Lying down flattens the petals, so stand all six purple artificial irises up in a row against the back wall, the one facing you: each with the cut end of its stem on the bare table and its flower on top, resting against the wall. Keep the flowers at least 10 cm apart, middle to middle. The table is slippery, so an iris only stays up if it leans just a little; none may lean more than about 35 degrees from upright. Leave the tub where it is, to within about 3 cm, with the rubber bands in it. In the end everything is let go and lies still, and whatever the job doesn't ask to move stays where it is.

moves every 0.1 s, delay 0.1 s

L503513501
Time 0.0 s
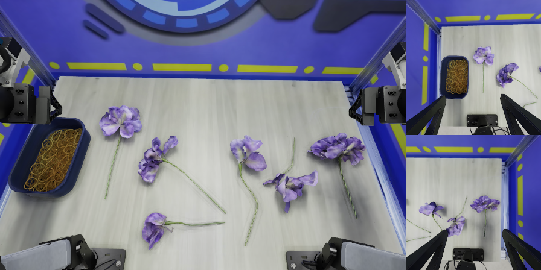C560 R589601323499590544600501499092 L413599324500588547600501499092

L506525501499500500500
L508534500498500500500
L512534498498500500500
L511529497498499500500
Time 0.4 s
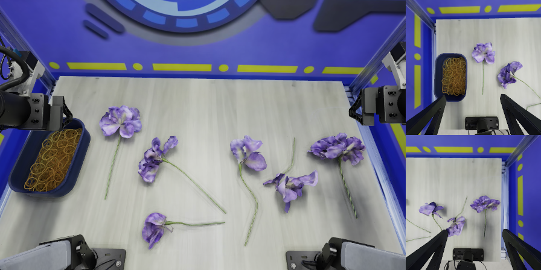C560 R589601323499590544600501499092 L414609325501590544600500499092

L510530498498499500490
L510531499498499501490
L511534499498499501495
L508522499
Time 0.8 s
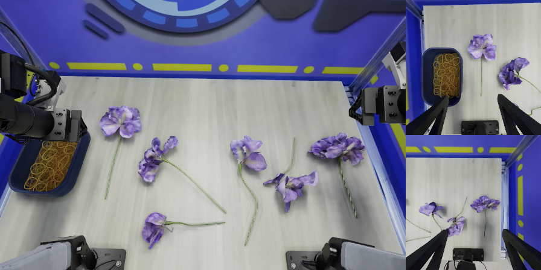C560 R589601323499590544600501499092 L418622325501592539600499498083

L507522499499499500483
L508525500499499500483
L511533500498499500492
L508524500
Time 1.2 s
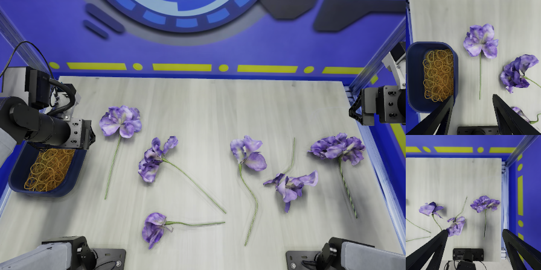C560 R589601323499590544600501499092 L421633325501593535600499498067

L507525500498499501482
L508530503497499501482
L510539502495500500492
L507528500496499500500
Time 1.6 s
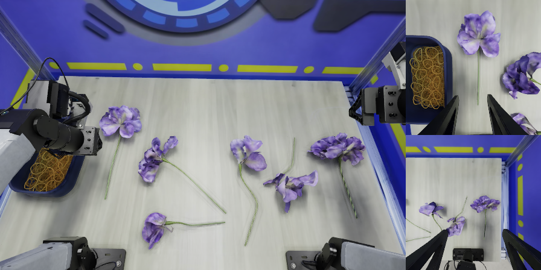C560 R589601323499590544600501499092 L423643325501594533600499498049

L506527500496499500490
L507526504498500501490
L507530503497500501495
L505521500
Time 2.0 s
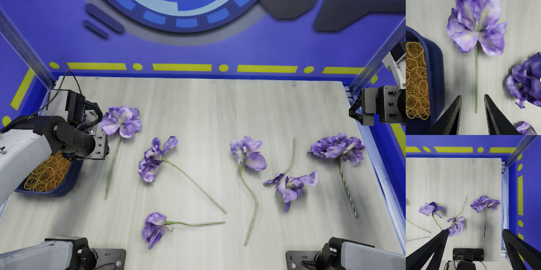C560 R589601323499590544600501499092 L425653326502596529600499498040

L503515502
L503514504
L503516503
L503515501
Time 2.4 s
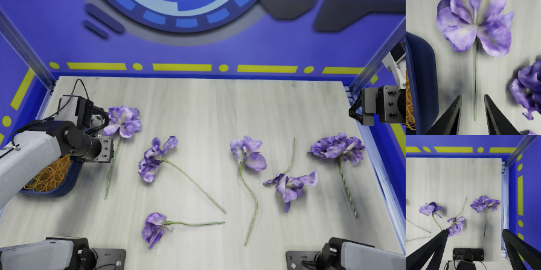C560 R589601323499590544600501499092 L426659326501596528600499499040

L503511501
L502509502
L502509503
L502509503
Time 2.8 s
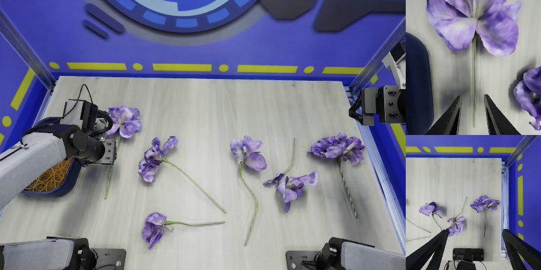C560 R589601323499590544600501499092 L427663326501596528600499499040

L502509502
L502506502
L501503501
L501501502
